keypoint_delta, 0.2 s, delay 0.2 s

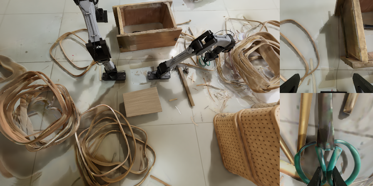R 613 861 560, -8 100 -3, 97 8 22, 20. L -264 578 678, -3 88 47, 100 1 5, 92. Camera 898, 2 96 28, 100 -2 0

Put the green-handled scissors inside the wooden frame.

R461403517541505513502498504 L500500500
